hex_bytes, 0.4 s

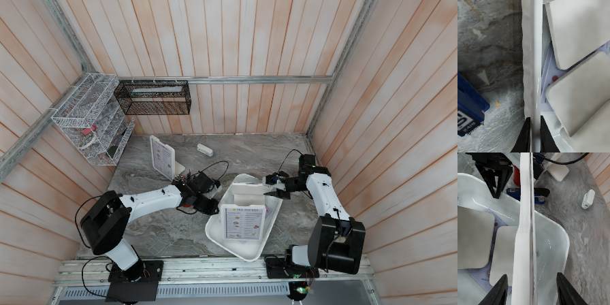R 152 710 391, -76 61 22, 7 -27 96, 52. L -64 819 334, 48 88 2, 79 -43 -45, 10. Camera 883, -1 77 63, 100 1 0

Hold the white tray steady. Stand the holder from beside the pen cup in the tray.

89A76D55B6527559FB4BC800800800800800800F53
